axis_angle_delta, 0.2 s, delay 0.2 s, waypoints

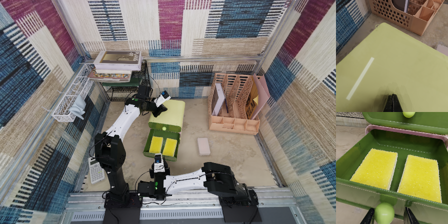R 174 106 123, 95 2 -32, 3 -100 3, 36. L 441 73 240, 33 -71 -63, -91 -42 -1, 0. Camera -115 54 906, 63 0 -78, -2 -100 -2

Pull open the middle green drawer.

right position: -2.3 0.7 1.8; rotation: 0.05 1.00 0.01 14.2; gripper: 4.4
left position: -0.1 0.0 -1.2; rotation: 0.40 0.90 0.16 1.6
